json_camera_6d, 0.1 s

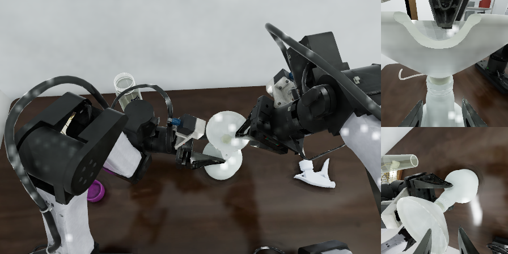R 108 19 568, -48 26 84, 84 43 34, 31. L 65 48 652, 99 16 -6, -17 89 -43, 48. Camera 720, -1 -43 -90
{"right": {"position": [0.108, 0.019, 0.568], "rotation": [0.270, -0.866, 0.422, 0.835, 0.429, 0.345], "gripper": 0.031}, "left": {"position": [0.065, 0.048, 0.652], "rotation": [0.018, -0.429, -0.903, -0.168, 0.889, -0.426], "gripper": 0.048}}

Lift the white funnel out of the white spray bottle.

{"right": {"position": [0.110, 0.020, 0.571], "rotation": [0.281, -0.866, 0.414, 0.844, 0.429, 0.323], "gripper": 0.016}, "left": {"position": [0.067, 0.043, 0.653], "rotation": [0.018, -0.436, -0.900, -0.166, 0.886, -0.433], "gripper": 0.033}}
